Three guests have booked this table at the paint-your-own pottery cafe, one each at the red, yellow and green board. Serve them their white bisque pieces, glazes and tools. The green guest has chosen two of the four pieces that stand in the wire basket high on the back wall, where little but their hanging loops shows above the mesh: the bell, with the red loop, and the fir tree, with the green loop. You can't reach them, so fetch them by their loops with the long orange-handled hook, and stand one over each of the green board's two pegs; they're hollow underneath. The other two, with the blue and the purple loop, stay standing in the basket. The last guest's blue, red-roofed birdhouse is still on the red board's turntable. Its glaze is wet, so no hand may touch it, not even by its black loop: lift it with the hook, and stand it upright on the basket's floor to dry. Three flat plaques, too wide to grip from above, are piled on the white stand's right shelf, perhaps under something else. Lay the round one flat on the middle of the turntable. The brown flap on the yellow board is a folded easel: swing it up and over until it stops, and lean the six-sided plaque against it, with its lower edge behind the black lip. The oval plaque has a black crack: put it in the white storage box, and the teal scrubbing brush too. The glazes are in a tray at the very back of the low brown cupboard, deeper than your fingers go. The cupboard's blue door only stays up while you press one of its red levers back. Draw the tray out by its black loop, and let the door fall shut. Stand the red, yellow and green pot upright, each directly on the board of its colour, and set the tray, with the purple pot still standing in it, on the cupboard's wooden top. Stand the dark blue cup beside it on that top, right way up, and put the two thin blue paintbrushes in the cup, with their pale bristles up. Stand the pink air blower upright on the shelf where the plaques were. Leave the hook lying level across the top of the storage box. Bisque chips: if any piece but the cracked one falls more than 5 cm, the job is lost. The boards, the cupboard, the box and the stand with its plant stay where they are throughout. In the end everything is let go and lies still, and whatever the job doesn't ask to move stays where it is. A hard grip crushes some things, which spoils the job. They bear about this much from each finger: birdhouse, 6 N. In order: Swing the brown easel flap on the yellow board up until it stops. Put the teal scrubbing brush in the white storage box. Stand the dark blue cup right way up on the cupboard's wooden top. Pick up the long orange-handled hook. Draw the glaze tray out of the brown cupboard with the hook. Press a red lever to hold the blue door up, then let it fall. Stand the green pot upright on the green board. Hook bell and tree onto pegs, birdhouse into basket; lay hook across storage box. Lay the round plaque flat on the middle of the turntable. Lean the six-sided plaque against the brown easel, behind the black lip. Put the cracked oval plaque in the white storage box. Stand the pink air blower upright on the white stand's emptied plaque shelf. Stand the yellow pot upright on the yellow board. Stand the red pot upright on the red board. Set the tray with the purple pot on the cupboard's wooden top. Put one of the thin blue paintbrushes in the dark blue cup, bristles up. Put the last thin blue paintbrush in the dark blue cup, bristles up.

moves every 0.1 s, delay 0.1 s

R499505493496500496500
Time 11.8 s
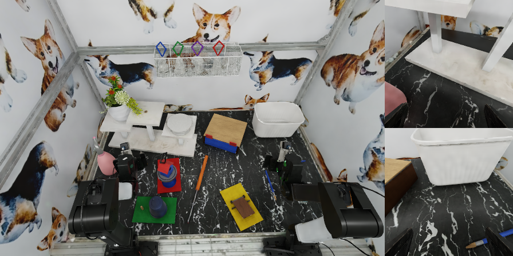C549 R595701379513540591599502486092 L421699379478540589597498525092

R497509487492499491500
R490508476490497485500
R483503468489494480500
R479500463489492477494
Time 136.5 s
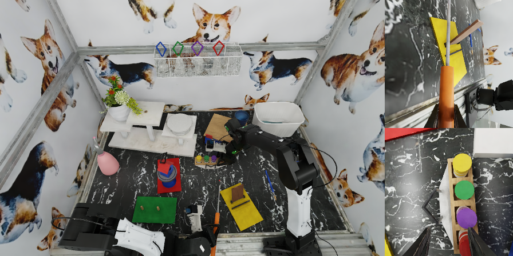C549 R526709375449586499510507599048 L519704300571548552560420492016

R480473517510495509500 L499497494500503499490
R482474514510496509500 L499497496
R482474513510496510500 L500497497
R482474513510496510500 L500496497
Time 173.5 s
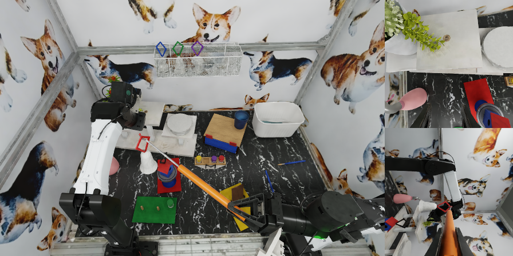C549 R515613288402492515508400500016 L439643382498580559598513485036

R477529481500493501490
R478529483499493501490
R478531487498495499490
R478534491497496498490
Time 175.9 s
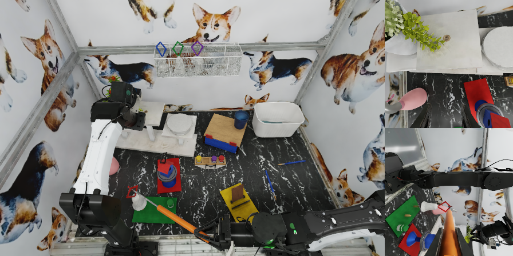C549 R498651284402518506484403516016 L439643382498580559598513485036

R498511498500499497490
R498511498500499497490
R498511498500499497490
R498510498
R499508499
R499504499
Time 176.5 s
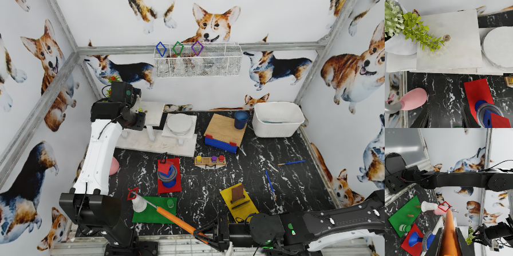C549 R497654283402520505481403516016 L439643382498580559598513485036

hold
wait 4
R500501500500500502490
R499504500500500504490
R500513500500500503490
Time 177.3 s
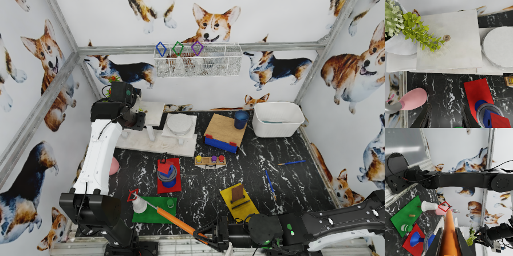C549 R497655283402521505480403516016 L439643382498580559598513485036

R501519500
R500515500
R499509501500500504490
R497501500500500505490
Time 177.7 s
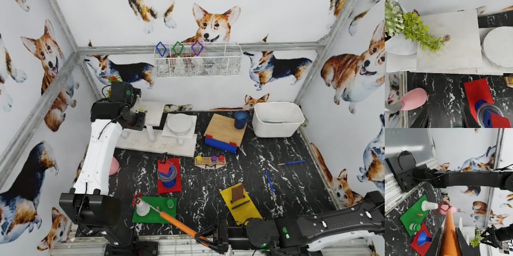C549 R498664283403522505479404516016 L439643382498580559598513485036

R497499500500499506490
R498506500500500504490
R498509501500500503490
R498510501
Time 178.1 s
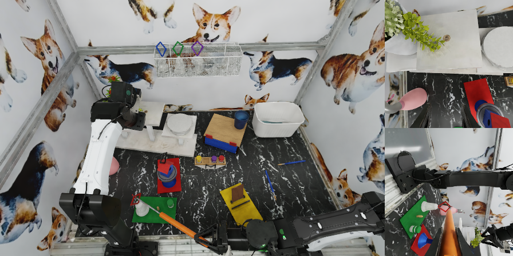C549 R498666283402519505482403516016 L439643382498580559598513485036

R498510501
R499509501
R499509501
R500507501
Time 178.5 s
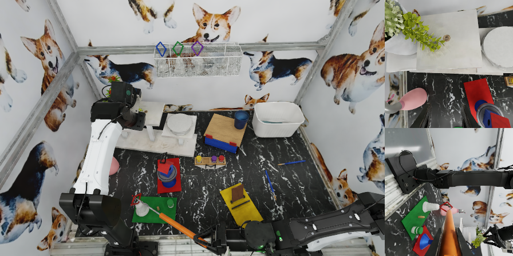C549 R497670283402518505483403516016 L439643382498580559598513485036

R500508501501500499490
R500509501501500498490
R500511501501500497490
R501511501501500497490
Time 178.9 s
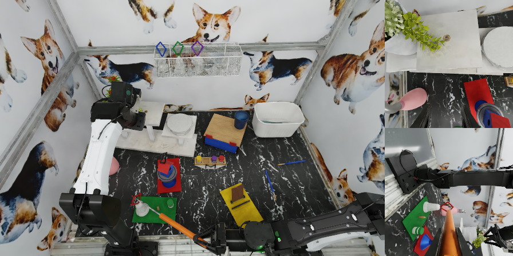C549 R497671284402518505483403516016 L439643382498580559598513485036

R501508501
R501506501
R501505501
R501505501
R501506501
R501505501
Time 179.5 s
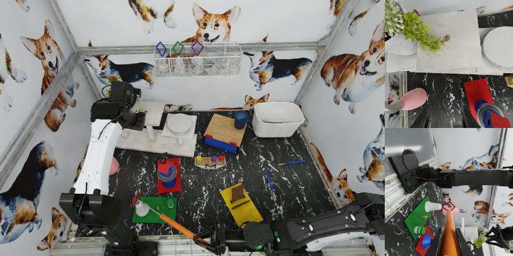C549 R497672284402519505482403516016 L439643382498580559598513485036

R501504500
hold
hold
hold
